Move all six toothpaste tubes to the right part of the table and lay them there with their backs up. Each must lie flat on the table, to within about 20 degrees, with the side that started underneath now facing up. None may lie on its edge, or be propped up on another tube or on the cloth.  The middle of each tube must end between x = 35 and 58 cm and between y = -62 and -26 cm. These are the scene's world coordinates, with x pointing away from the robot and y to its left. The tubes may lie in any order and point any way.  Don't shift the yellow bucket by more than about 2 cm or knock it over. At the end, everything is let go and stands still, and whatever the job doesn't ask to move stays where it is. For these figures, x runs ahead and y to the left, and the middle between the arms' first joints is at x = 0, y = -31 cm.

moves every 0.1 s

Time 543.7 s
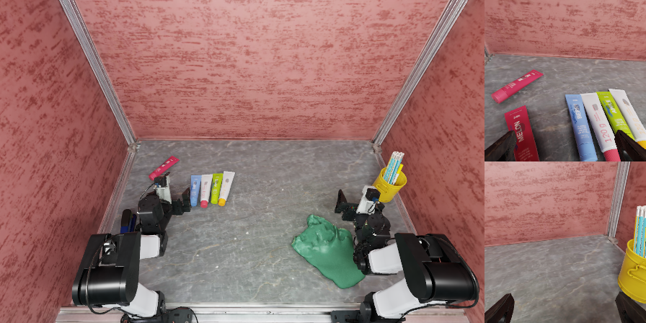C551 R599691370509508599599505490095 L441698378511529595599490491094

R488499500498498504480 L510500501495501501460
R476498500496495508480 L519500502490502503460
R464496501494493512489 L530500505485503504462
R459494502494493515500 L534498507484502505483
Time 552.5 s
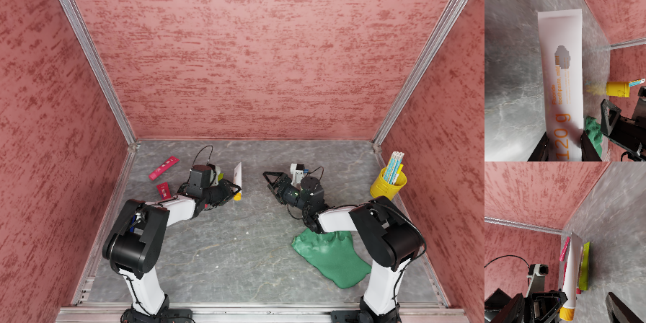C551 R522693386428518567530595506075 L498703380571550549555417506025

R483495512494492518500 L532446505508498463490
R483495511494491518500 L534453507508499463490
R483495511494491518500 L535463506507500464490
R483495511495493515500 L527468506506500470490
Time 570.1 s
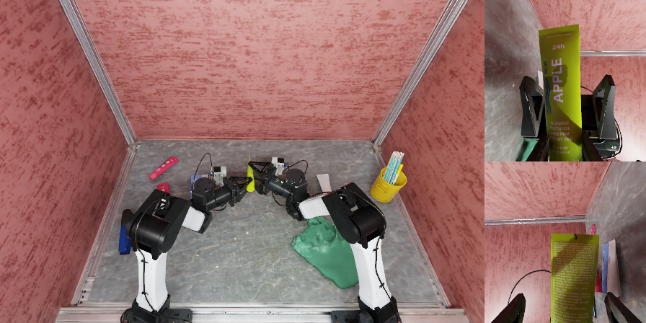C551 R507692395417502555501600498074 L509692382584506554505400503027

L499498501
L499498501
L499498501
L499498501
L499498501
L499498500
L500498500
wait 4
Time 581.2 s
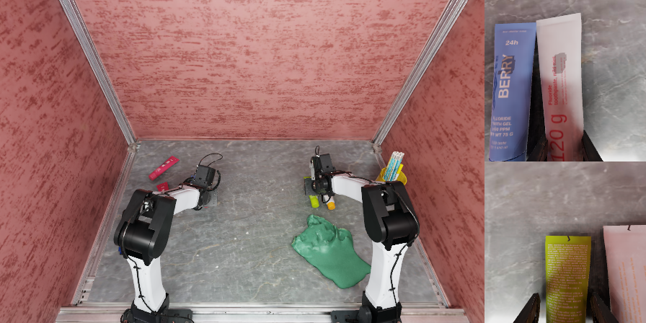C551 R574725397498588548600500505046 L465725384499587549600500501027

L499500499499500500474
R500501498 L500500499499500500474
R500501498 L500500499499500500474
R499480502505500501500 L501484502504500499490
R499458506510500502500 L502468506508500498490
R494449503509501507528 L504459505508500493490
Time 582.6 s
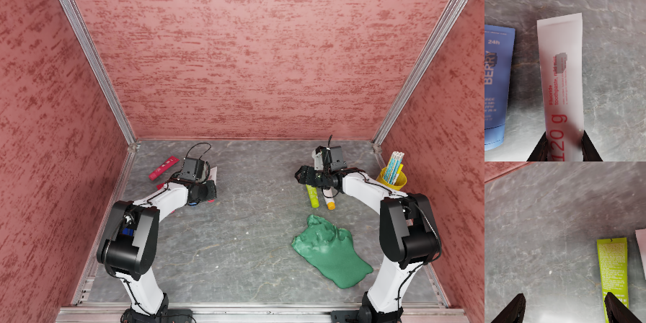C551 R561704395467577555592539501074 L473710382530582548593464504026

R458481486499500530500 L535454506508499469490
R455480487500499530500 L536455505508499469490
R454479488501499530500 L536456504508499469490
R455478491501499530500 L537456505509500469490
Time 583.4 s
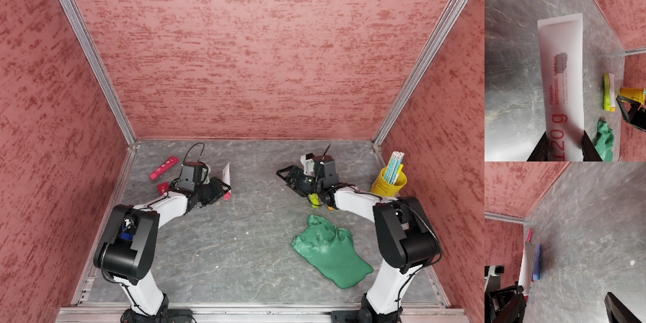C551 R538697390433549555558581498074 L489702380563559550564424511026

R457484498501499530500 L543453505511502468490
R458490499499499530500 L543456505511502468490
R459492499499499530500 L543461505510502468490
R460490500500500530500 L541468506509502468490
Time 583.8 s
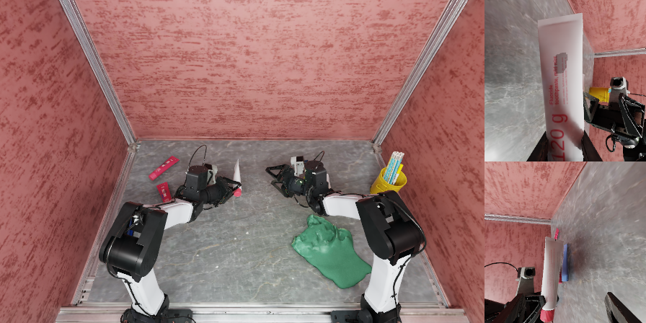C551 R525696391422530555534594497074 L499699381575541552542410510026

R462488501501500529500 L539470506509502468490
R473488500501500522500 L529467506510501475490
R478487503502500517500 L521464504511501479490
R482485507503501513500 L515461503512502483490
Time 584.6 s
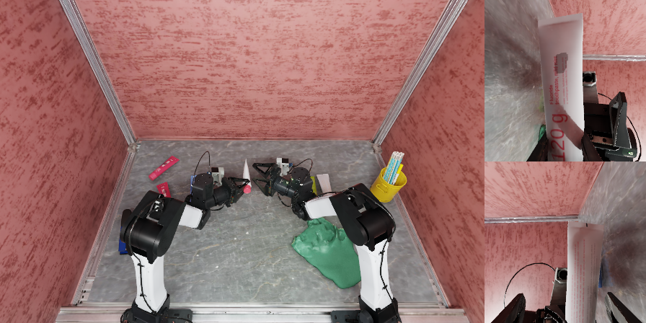C551 R511693394416508554507600496074 L507697384581519555516402510026

R489497504501502505500 L510477497509503492490
R489498504501502504500 L510479497508503492490
R488499504501501504500 L510480496508503492490
R490500503501501504500 L510480496508503493490
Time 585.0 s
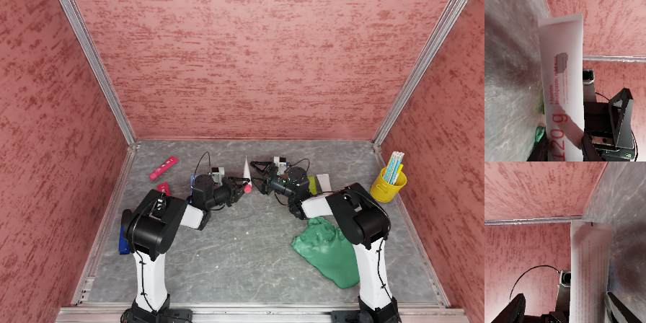C551 R509692395417505555504600496074 L507697384582516555513401510026

R493501502501501503500 L509479496508503494490
R494500499 L509479494508503495490
R494498498 L509479494508503495490
R494499498 L509480494508503495490
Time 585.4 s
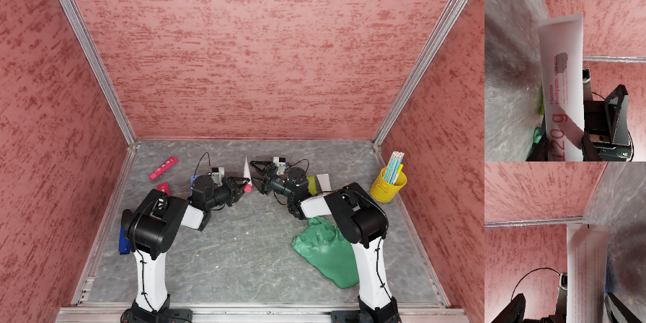C551 R509693396417504556502600496074 L507696384582514556511401508026

R495499498 L508481495507503496490
R495500498 L506484496506503497490
L501489499504501498490
R501501502 L498492502503499499490
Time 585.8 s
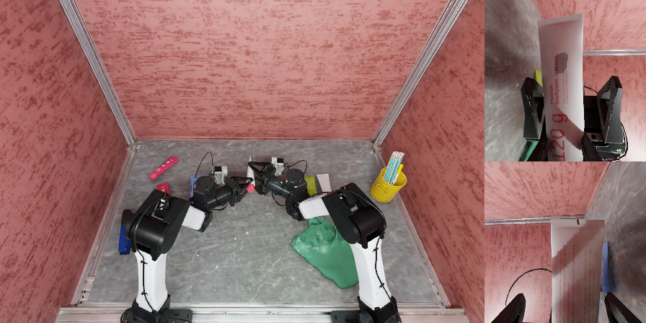C551 R507692395417502555501600497074 L510693383584509553508400504026

R502501502 L498494502
R502500501 L498497502
L498498502
L498498502
L498498502
L499498501
L499498501
L499498500
L499498501
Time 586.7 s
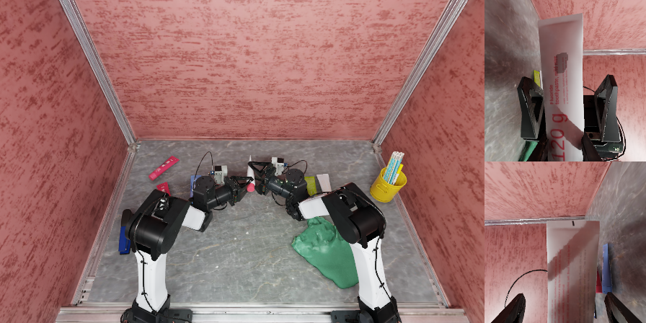C551 R507692395417502556501600497074 L510692383584508553508400503026

hold
hold
hold
hold
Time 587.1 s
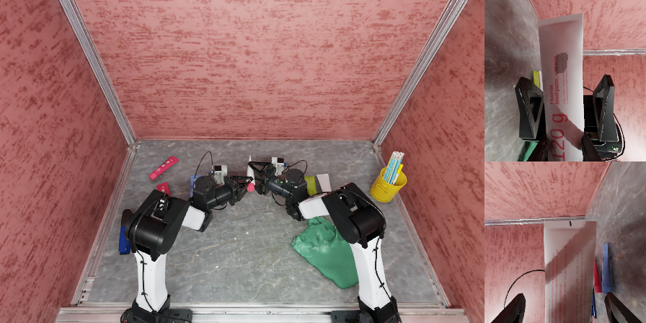C551 R507692395417502556501600497074 L510692383584508553508400502026

R500501500500500499460
R500501500500500499460
R500501500500500500460
R500500500500500500462
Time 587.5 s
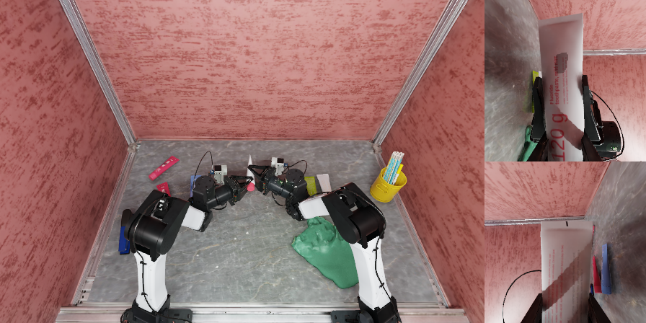C551 R507693395417502556501600497036 L510691383584508553508400502026

R500500499500500500464
R500499500500500500464
R500500500500500500464
L500502500499500500525
L500501500499500500525
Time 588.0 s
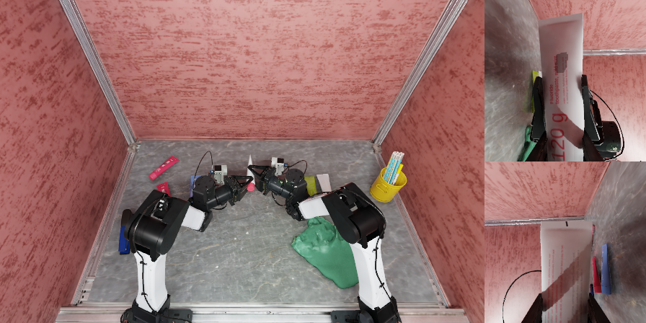C551 R507693395417503556501600497036 L510691383584508553508400502038

L500501500500500500522
hold
R499498499
R499498499
R500498499
R508499497501500495490 L492502497499500505500
R515500494501500490490 L484502493499500510500
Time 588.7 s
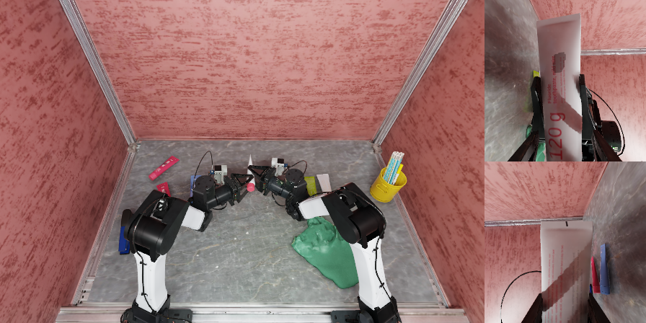C551 R507694395417505556503600496036 L509692382584510553510401502050

R523501492501500482490 L474504491499500517500
R531497494503500477490 L466506490499500522500
R534497497503500474490 L464513491498501526500
R534501497503499472490 L465525489494503529500
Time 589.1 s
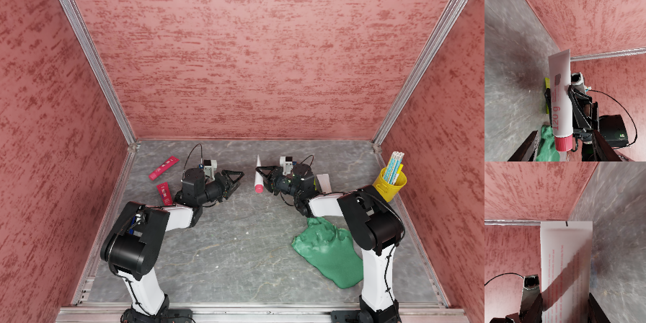C551 R516694394421521557523597497036 L499688382579523557528404499050

R532508495501498470490 L466533489492503530500
R532513495500498469490 L466531491493503530500
R532512498500498469490 L465527492494503530500
R533506501502498469490 L464525493494502530500
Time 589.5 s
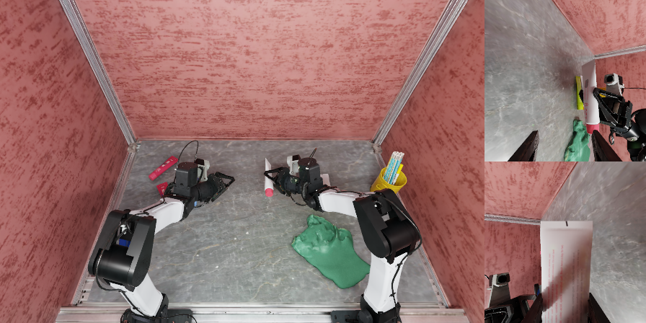C551 R526700393429543555549587495036 L489693381570546555554416502050

R534502503503499469490 L463523494495502530500
R536501503503499469490 L461524494495502531500
R536502503503499469490 L461524495495501531500
R537503504502499469490 L460523496495501530500
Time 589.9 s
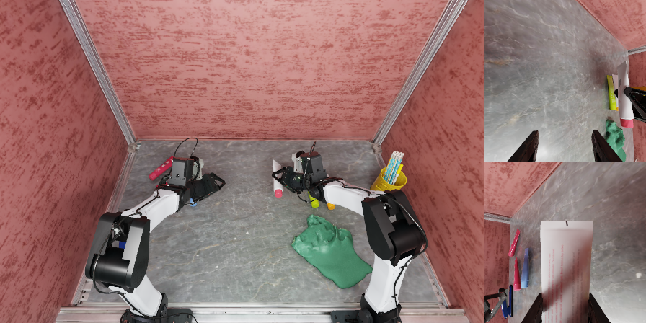C551 R535703394443561554572570497036 L479698381555564553575434502050

R537503504502500469490 L460522497495501530500
R537503504502500468490 L460523497495500530500
R538505504502500468490 L460525498495500530500
R538507505502500468490 L460528498494500530500
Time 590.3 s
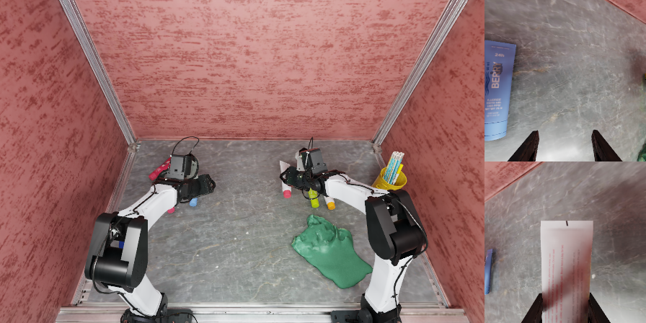C551 R544705396462574555588547499036 L469701382535577554590457501050

R530505503501500476490 L469525498494500522500
R527508504500500478490 L471525499494499521500
R525511504500501479490 L473524499494499519500
R524512505500501480490 L474523501495499519500
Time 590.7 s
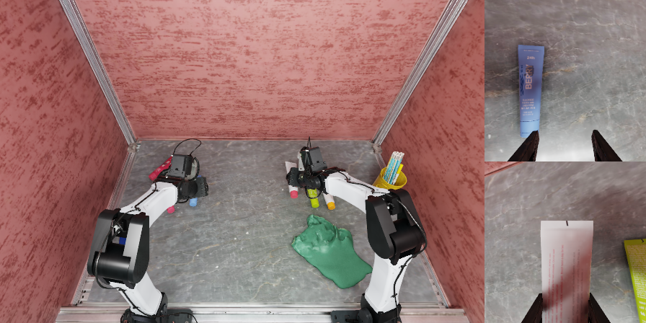C551 R551707396477579556596528500036 L462705382520583552597476502050

R519510504499501484490 L480519500495499514500
R515509503499501486490 L484518499495499512500
R512507503500501488490 L487517499496499511500
R510507503500501488490 L489518500496499510500
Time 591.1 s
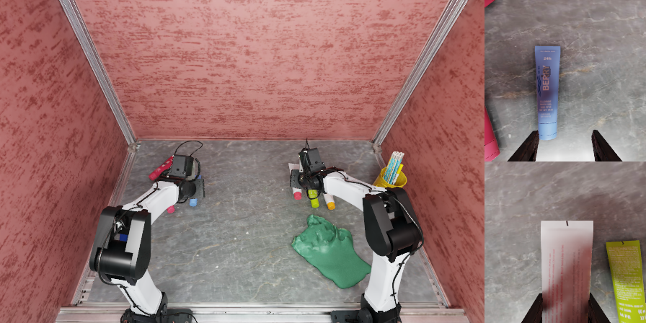C551 R555710397486582556599517499036 L457708383510585552599487502050

R510508503500501488490 L490519499496499510500
R509509503499501489490 L490519499496499510500
R507508502499500489490 L492518500496500509500
R505506502500500490490 L494517500496500508500
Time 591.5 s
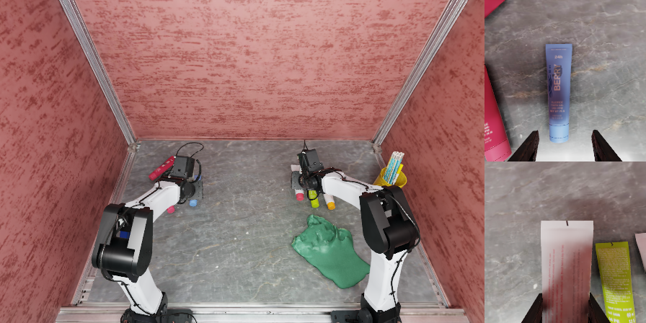C551 R558713398494583556600508499036 L454711383502586550600496503050

R503503501500500492490 L496515500497500506500
R501501501500500494490 L498511500498500504500
R501500501500500496490 L499509500498500502500
R501500501499500497490 L500510500
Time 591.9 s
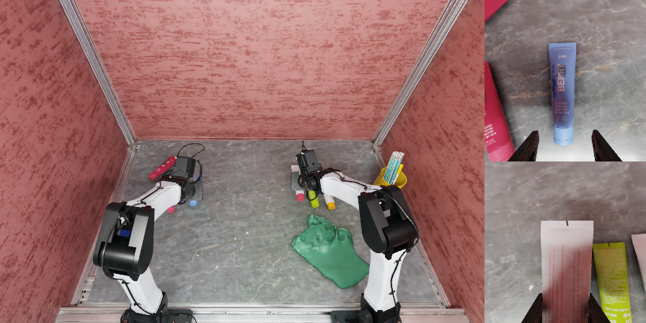C551 R558713398496583556600505499036 L454711383500586550600499503050

R500501501499500497490 L500510499497500501500
R500500501499500497490 L500510499497499501500
L501509499
L501505499
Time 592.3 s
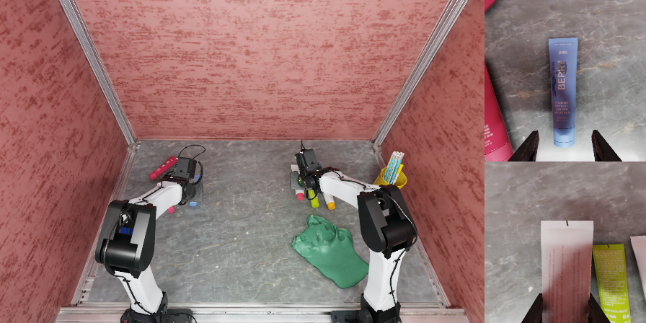C551 R558713398498583556600503499036 L453714382499588548600500502050

hold
hold
hold
hold
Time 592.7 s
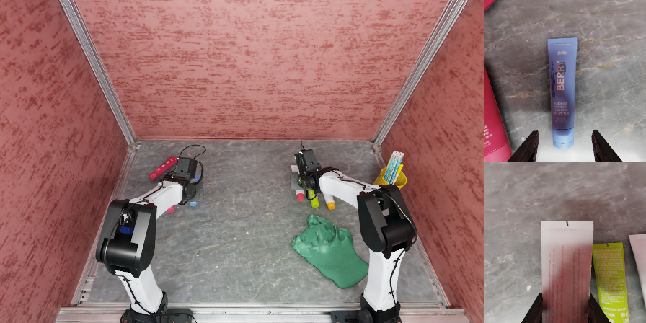C551 R559713398499583555600502499036 L454714383499587549600500502050

hold
hold
hold
R500510498498499500490 L498509502
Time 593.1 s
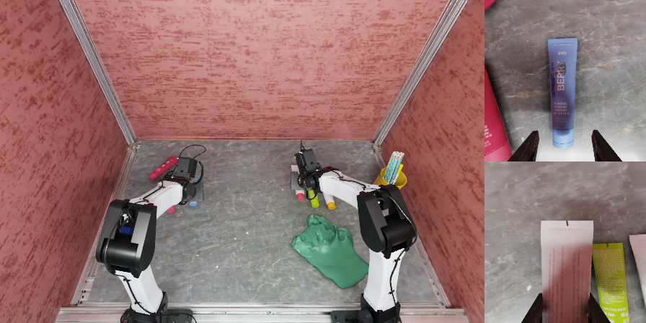C551 R559713398499583555600502499036 L454714383499587548600500503050

R501517497497499499490 L497516504
R501523496495498499490 L497520506
R501519497496498499490 L497515506
R500515497497498500490 L498512506
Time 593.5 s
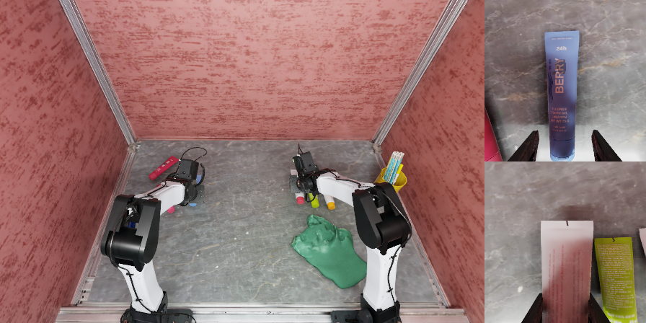C551 R559719397500586551600500500036 L454719384498588547600500503050

R500510498 L498511506
R500509498498499501490 L498512505
R500511498 L497514503
R500513497497499500490 L497513502
